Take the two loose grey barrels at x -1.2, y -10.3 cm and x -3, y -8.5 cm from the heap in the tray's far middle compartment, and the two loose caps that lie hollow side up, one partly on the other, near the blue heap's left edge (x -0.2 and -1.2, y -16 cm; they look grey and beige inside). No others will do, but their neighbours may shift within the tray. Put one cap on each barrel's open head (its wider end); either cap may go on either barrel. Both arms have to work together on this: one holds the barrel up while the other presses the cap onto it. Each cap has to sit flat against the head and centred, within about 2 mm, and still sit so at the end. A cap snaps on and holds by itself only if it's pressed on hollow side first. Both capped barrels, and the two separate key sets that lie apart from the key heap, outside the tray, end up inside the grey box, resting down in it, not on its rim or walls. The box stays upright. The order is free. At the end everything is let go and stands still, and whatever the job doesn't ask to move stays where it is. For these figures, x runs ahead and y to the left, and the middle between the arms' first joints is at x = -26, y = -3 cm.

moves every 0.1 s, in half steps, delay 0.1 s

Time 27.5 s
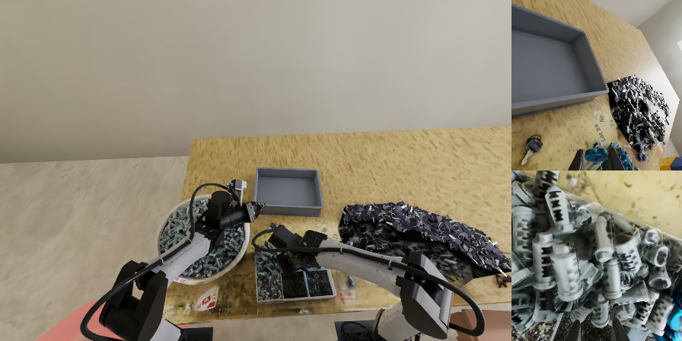C549 R524706323490597522591500542021 L504674364577533554558429460016

R501522506
R501522508
R501522510
R503518508
R504516506
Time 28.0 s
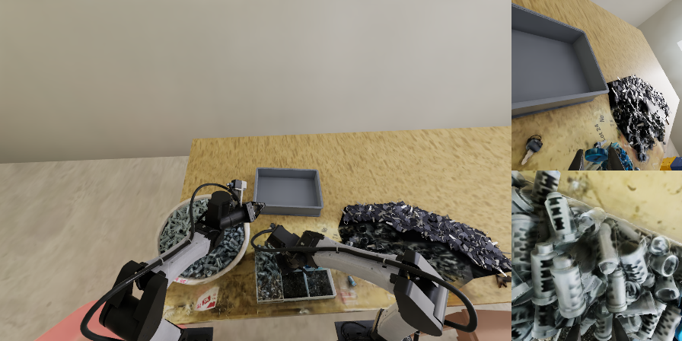C549 R524707324490597522591499542021 L504674364577533554558429460016

R504518506
R504516506
R504516506
R504516506
R504516506
R504516506
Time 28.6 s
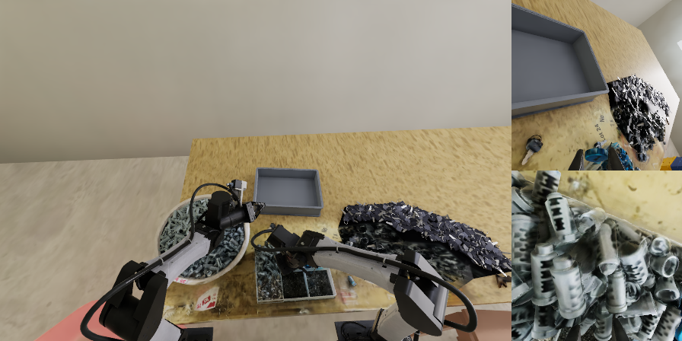C549 R524707324490597522591500542021 L504674364577533554558429460016

R504516506
R504516506
R504516506
R504516504
R504516504
R504516504
R504516504
R506510499
R508504495
R509498491
R511492489
R511492489
R507492491
R503496494
R502498498
R500504498
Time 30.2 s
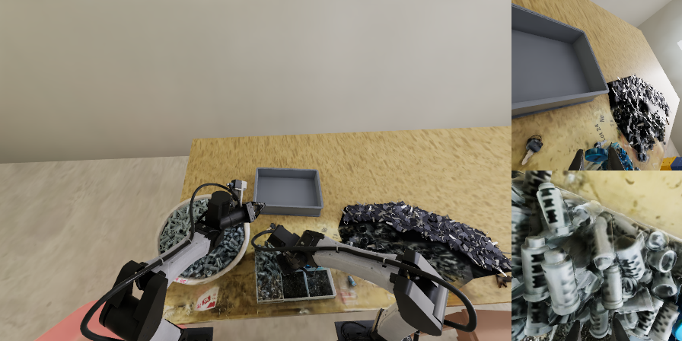C549 R525708323492597521591499542021 L504674364577533554558429460016

R500506500
R498506502
R498506504
R499506506
R497504508
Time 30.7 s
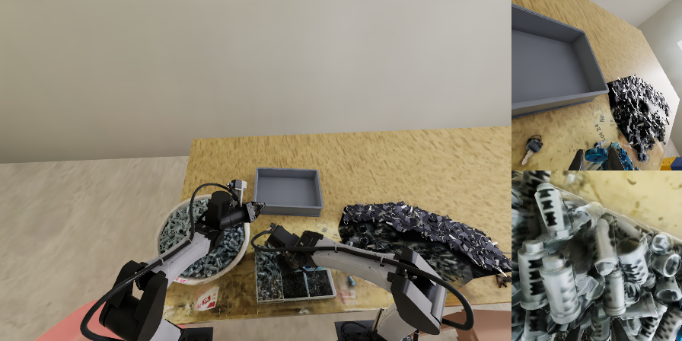C549 R524709324491597521591499542021 L504674364577533554558429460016

R499502506
R498500504
hold
hold
hold
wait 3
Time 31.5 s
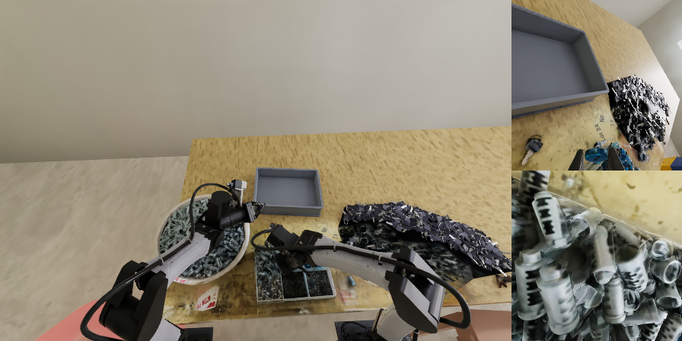C549 R524709325491597521591499542021 L504674364577533554558429460016

hold
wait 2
R500498500500500500495
R500498500500500500495
R502500498500500500492
R500498498500500500493
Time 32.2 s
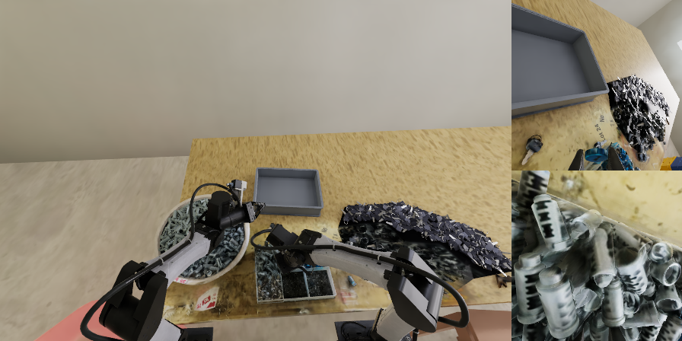C549 R524710325492597521591498542014 L504674364577533554558429460016

R498498498500500500494
R498498498500500500495
R498498498500500502495
R498498498500500502506
hold
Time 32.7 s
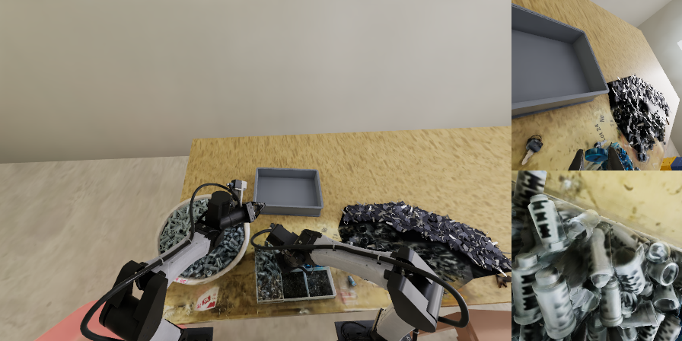C549 R524710325492597521591498542014 L504674364577533554558429460016

hold
hold
R503496492485500493500
R507492485471500486500
R502474482471500490500
R504458480478502496500
